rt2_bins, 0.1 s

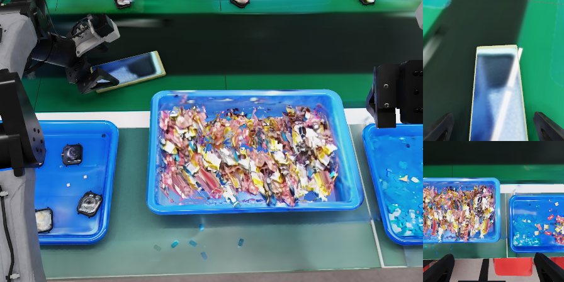R 277 -262 318, 48 -1 -88, 1 -100 2, 92. L 568 201 32, 29 -66 -69, -94 -33 -7, 92. Camera 0 1 715, 48 -3 -88, -1 -100 3

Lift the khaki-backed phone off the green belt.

0 128 128 128 128 128 128 0 128 128 126 129 129 128 0
